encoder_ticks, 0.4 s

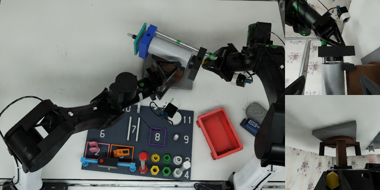R joints -6 107 79 -46 -41 114, 404 -235 122, 28 64 -71, -91 41 1, 17. L joints -46 115 57 51 14 88, 348 -122 163, 49 -86 -11, -10 7 -99, 89. Camera -23 -23 990, 34 0 -94, 1 -100 1
1985,3270,2942,1526,1580,3350,17,1524,3360,2701,2627,2205,3052,89

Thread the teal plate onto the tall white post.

1982,3266,2934,1536,1568,3351,0,1530,3363,2701,2635,2211,2994,90
